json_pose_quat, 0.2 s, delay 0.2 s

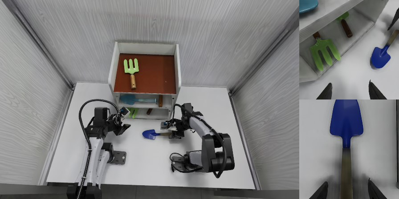R 169 -113 38, -5 50 -86, 99 10 0, 59. L 173 146 121, 49 -55 -68, -70 -71 7, 53. Camera -155 0 976, 50 3 -87, 9 -100 2
{"right": {"position": [0.169, -0.113, 0.038], "rotation": [0.194, -0.646, -0.717, -0.174], "gripper": 0.059}, "left": {"position": [0.173, 0.146, 0.121], "rotation": [0.182, 0.852, -0.336, 0.358], "gripper": 0.053}}

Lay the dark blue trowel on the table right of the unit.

{"right": {"position": [0.165, -0.113, 0.016], "rotation": [0.199, -0.646, -0.718, -0.165], "gripper": 0.058}, "left": {"gripper": 0.051}}
